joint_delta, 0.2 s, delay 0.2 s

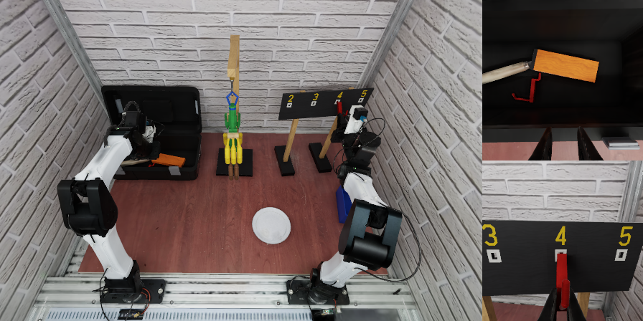R joints -18 92 62 38 -22 2, 498 -402 353, 99 6 13, 6 -100 3, 11. L joints 0 107 96 -52 0 1, 464 308 169, 45 0 -89, -1 -100 0, 26. Camera -140 -39 904, 62 -1 -79, 0 -100 1

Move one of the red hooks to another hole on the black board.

R514561479623513530489 L500500500500500500501
